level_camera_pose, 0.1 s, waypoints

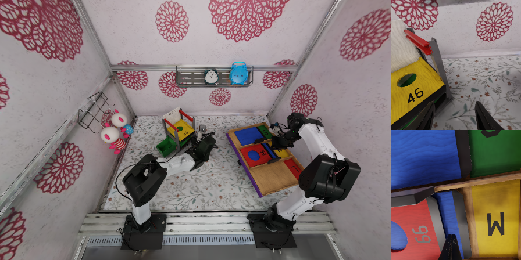R 442 647 404, -13 98 15, 99 12 11, 0. L 24 627 483, -7 29 95, 99 10 4, 55. Camera 800, 0 77 64, 100 0 0
R611662351487598515599512511000 L506657371493529595599510504055

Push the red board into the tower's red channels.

R611662351486598514599512511000 L513657365504513599595531492056
